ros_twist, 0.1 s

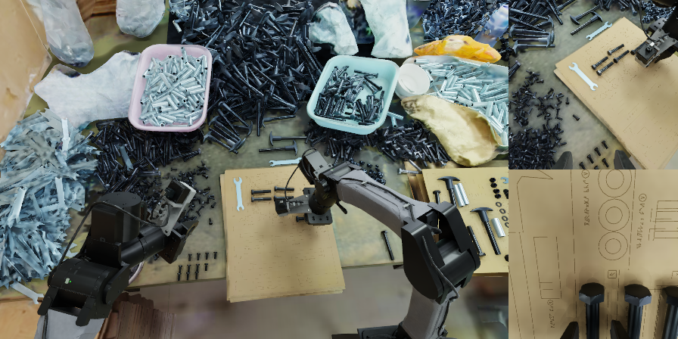R 335 -126 35, -1 15 -99, 100 -1 -1, 26. L 268 175 268, 55 -49 -68, -66 -75 0, 34. Camera 46 48 870, 48 -3 -88, -8 -100 -1

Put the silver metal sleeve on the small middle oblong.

right_twist: {linear: {x: 0.022, y: 0.008, z: 0.088}, angular: {x: 0.12, y: -0.25, z: 0.00}}
right_gripper: {position: 0.027}
left_twist: {linear: {x: 0.000, y: 0.000, z: 0.000}, angular: {x: 0.00, y: 0.00, z: 0.00}}
left_gripper: {position: 0.034}
